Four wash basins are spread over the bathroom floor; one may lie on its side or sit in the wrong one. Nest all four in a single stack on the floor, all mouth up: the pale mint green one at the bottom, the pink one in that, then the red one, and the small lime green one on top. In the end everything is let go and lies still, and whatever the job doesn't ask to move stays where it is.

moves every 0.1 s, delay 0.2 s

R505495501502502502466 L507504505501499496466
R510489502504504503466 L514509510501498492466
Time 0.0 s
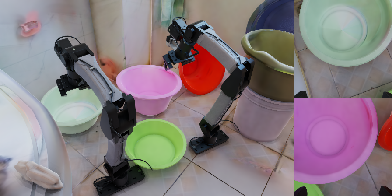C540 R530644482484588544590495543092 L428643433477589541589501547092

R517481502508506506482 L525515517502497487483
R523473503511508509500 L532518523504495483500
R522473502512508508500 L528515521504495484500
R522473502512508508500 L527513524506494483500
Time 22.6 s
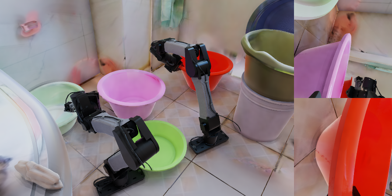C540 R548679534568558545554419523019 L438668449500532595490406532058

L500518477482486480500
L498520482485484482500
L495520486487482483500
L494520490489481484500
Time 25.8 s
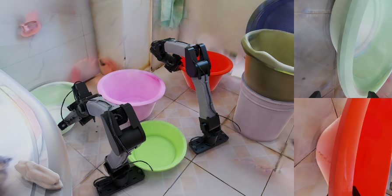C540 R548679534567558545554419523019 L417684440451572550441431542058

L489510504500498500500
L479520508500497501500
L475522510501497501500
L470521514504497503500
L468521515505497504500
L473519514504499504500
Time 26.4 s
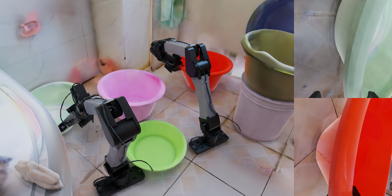C540 R548679534567559545554419523019 L413691442452575546438434543058

L479514511504500504500
L485504508504500505500
L488500505504500505500
L491501502502500504460
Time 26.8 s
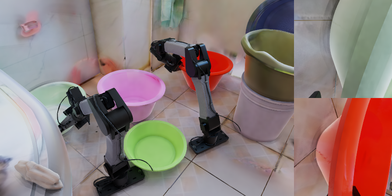C540 R548679534567559545554419523019 L407697446452574547438433541058

L492502500502500503460
L493502499501500503462
L496504496500500502479
L496503496499501503480
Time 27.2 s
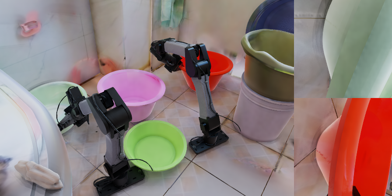C540 R548679534567559545554419523019 L406696448450572549438431538021

L497503495499501503480
L494494498502501506480
L491485501505500510490
L493475503507500513490
L495464506510499516490
L499458507509498515490
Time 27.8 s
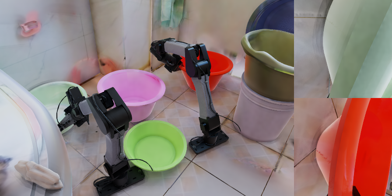C540 R548679534567559545554419523019 L406696447450571549439431538021

L504456511509498514490
L502459511508497511490
L498463508508495509490
L494465506507494509490
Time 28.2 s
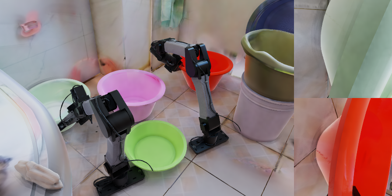C540 R548679534567559545554419523019 L411692450448568552443428539021

L492463506508494509490
L491462507509494510490
L491461508510495510490
L491461509510495510490
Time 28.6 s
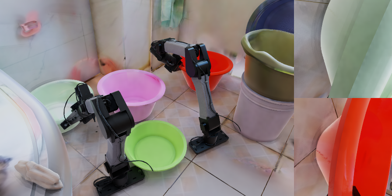C540 R548679534567559545554419523019 L414693450449571549441430541021

L490461509511495510490
L488462508511495511490
L486462507511495511490
L485463506511495511490
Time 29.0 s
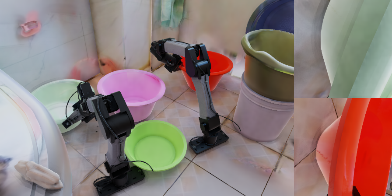C540 R548679534567559545554419523019 L416692450449571549441430540021

L485464507510495510490
L486464507510496510490
L487467507510496509490
L490474507508498508490
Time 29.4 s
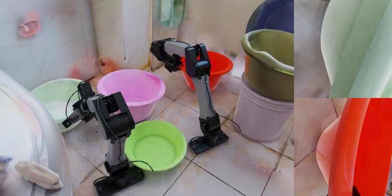C540 R548679534567559545555419523019 L414690450446569549442428538021

L492484507506499505490
L495491507504500503490
L497494506503500502490
L498497504
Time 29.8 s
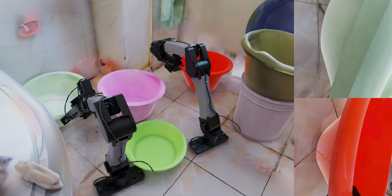C540 R548679534567559545555419523019 L412684451441563551446423533021

L499500502
L500502501
L501503501
L501503500
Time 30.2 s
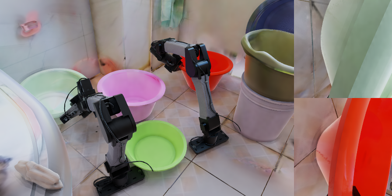C540 R548679534567559545555419523019 L412682452440561552447421531021

L501504500
L501503500
L501503500
L501503500
L501503500
L501503500
L500503500
L500503500
L500502499
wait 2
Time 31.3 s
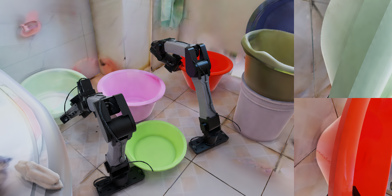C540 R548679534567559545555419523019 L412683452440561552447421531021

hold
L502499500498498496490
L503498501496496491490
L507514498494498490490
L512534492493501489490
L515544487491502490490
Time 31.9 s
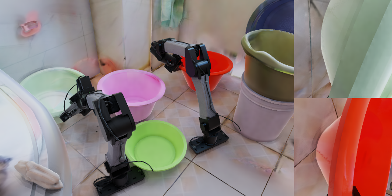C540 R548679534567559545555419523019 L411680454441562552444422529021

L524549489491506489490
L532546494493510490490
L531537497496511491490
L526527499498510492490
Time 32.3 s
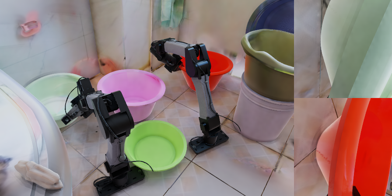C540 R548679534567559545555419523019 L415689452447569549440428535021

L517521496498507494490
L513520493496505495490
L514525489494504494490
L515528486492504493490
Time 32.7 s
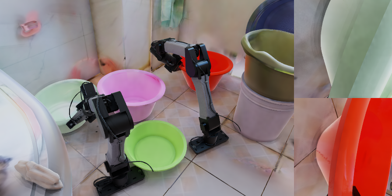C540 R548679534567559545555420523019 L420695452454573551438432540021

L516528484490504492514
L518529482489504491514
L521525479489507491526
L524521476489510491515
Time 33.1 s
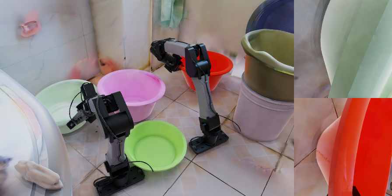C540 R548679534567559545555420523019 L420695452454573551438432540033

L532515469490516490518
L539510461490521490512
L546511453488525489506
L550517449486527488500
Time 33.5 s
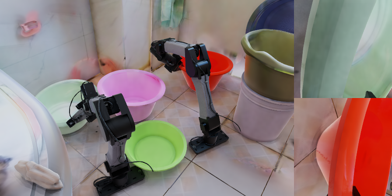C540 R548679534567559545555420523019 L423689452459570559444430544058

L552520453485528488500
L553522456485528488500
L557519462486529490500
L560513467487530491500
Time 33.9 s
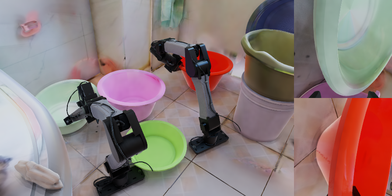C540 R548679534567559545555420523019 L430681444470568567457428554058

L562506476487531494500
L562500484487531496500
L563497492488531498500
L561499493488530500500
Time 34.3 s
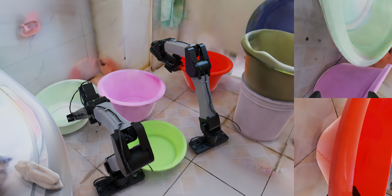C540 R548679534567559545555420523019 L442675442485569571475428565058

L554505491487526500500
L545511489487521500500
L535516487486517499500
L525522485485512499500
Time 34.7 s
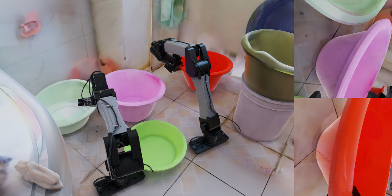C540 R548679534567559545555420523019 L458667447500567574499426567058

L520523485486510499500
L519522485486509499500
L517522485486509499500
L516521485487508499500
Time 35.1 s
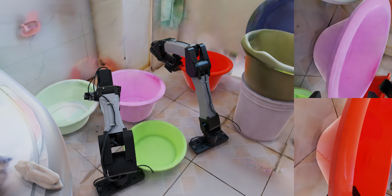C540 R548679534567559545555420523019 L463665448506568573508427568058

L515522484487507499500
L515522484487507499500
L515522484487507499500
L511523483486506499500
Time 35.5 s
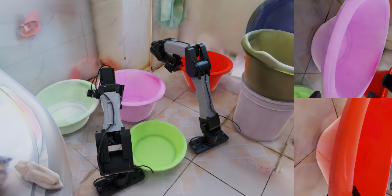C540 R548679534567559545555420523019 L466664450508568573514427567058

L509525482486504498500
L507525482486503498500
L507525481486503497500
L507525481486503497500
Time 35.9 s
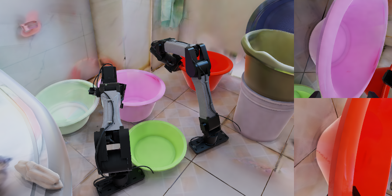C540 R548679534567559545555420523019 L467664450509568573517427566058

L507525481486503497500
L506523482487502497500
L506519484490502497500
L505515487492501498500
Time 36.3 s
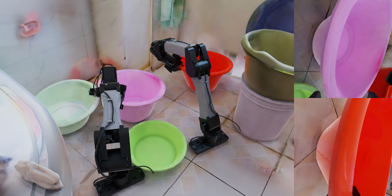C540 R548679534567559545555420523019 L468666449510572569517430570058

L504512490494501498500
L503509493496501498500
L502507495497501499500
L501505497
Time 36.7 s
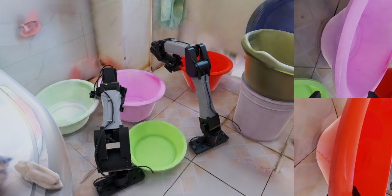C540 R548679534567559545555420523019 L468669446511575565517434573058

L500504498
L500502500
hold
hold
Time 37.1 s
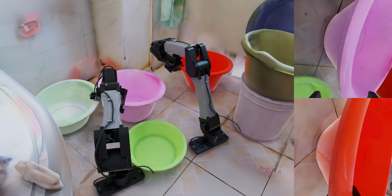C540 R548679534567559545555420523019 L469670445512576563517436575058

hold
L500511511498501500500
L500522521496503501500
L500524525495504501500
L501524531499504501500
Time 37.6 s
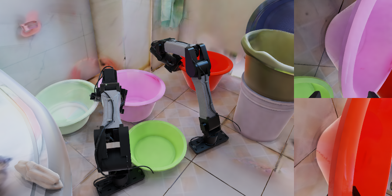C540 R548679534567559545555420523019 L469673446513578561517438577058

L502524534502504502500
L503510528506503502500
L502505524506501501500
L500501521507500501500
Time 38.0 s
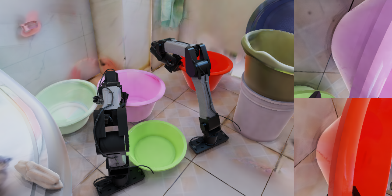C540 R548679534567559545555420523019 L470684453515584552521446581058

L499500518506500501500
L499501514505499501500
L499498512504499501460
L499497511504499501460
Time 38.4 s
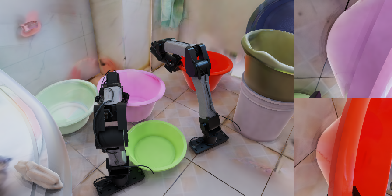C540 R548679534567559545555420523019 L470686456515583554521444580058

L499497509504499501462
L498499506502499501478
L498498505502499501478
L498497505502499501478
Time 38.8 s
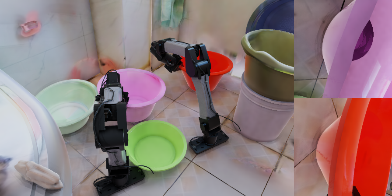C540 R548679534567559545555420523019 L470685457516581556522442578023

L498496504
L498496503
L499487504507499500490
L500479505513500499490
L501467503518499499490
L502455502522499499490
L501440501521497498490
L500430499520495498490
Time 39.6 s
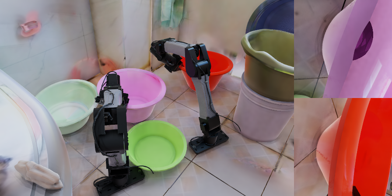C540 R548679534567559545555420523019 L471684454515579559522439576023

L498425495516491498490
L495418493513488498490
L491418494512484499490
L487423493511482499490
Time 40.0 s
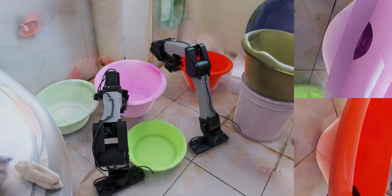C540 R548679534567559545555420523019 L471670450514574566517433572023

L486438494509483499490
L486449495508485499490
L489461498508489500490
L492468502509492500490
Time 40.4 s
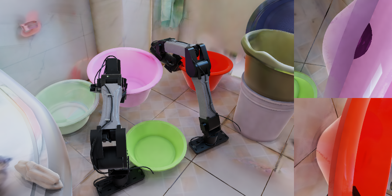C540 R548679534567559545555420523019 L469655447505573568508431572023

L494472505510495500490
L495471507511496501490
L496469509512497501490
L496469510512497501490
